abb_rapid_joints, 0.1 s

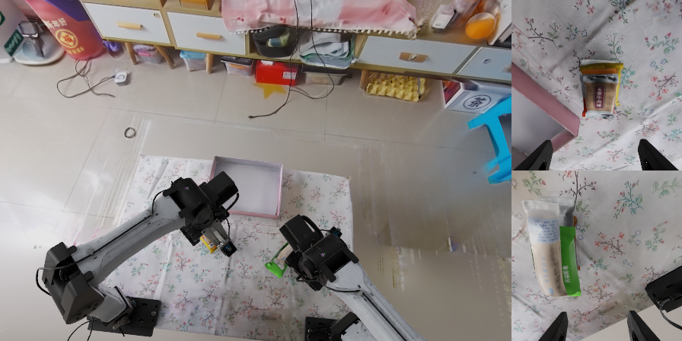R joints 40 74 62 -77 0 78, 153 -180 138, 0 0 -100, -61 -79 0, 54. L joints -42 101 86 -75 0 90, 238 92 136, 0 0 -100, -74 67 0, 75. Camera 70 -48 920, 41 3 -91, 10 -99 2
T_ROB_R: MoveAbsJ [40.1,74.3,61.6,-77.2,-0.1,77.7], vmax, fine, tool0;
T_ROB_R: g_MoveTo 53.7;
T_ROB_L: MoveAbsJ [-42.2,100.9,86.4,-75.3,0.2,89.6], vmax, fine, tool0;
T_ROB_L: g_MoveTo 75.2;

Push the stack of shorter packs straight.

T_ROB_R: g_MoveTo 53.6;
T_ROB_L: MoveAbsJ [-42.3,100.1,85.7,-76.1,-0.3,89.5], vmax, fine, tool0;
T_ROB_L: g_MoveTo 76.4;
